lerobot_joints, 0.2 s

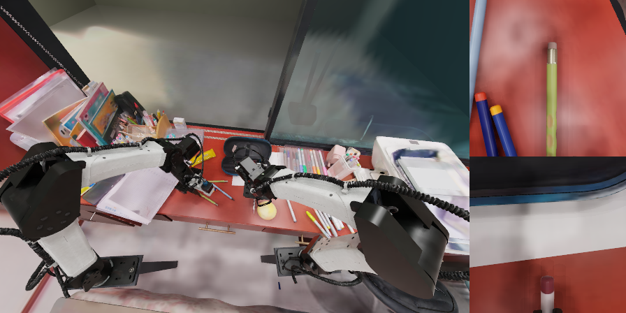R joints 39 91 46 -35 13 49, 244 -181 29, 29 -7 -96, -19 -98 2, 7. L joints -37 115 76 -49 29 85, 244 44 36, -27 -40 -87, -85 53 2, 23. Camera 17 -62 637, 55 -6 -83, -5 -100 4
{"right_j1.pos": 39.4, "right_j2.pos": 90.9, "right_j3.pos": 46.3, "right_j4.pos": -35.1, "right_j5.pos": 13.5, "right_j6.pos": 48.6, "right_grip.pos": 7, "left_j1.pos": -36.8, "left_j2.pos": 115.3, "left_j3.pos": 76.1, "left_j4.pos": -49.2, "left_j5.pos": 29.3, "left_j6.pos": 84.8, "left_grip.pos": 25}

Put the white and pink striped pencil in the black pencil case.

{"right_j1.pos": 38.3, "right_j2.pos": 85.7, "right_j3.pos": 55.6, "right_j4.pos": -48.9, "right_j5.pos": 12.6, "right_j6.pos": 47.0, "right_grip.pos": 0, "left_j1.pos": -36.9, "left_j2.pos": 115.9, "left_j3.pos": 74.1, "left_j4.pos": -46.6, "left_j5.pos": 29.9, "left_j6.pos": 85.2, "left_grip.pos": 24}
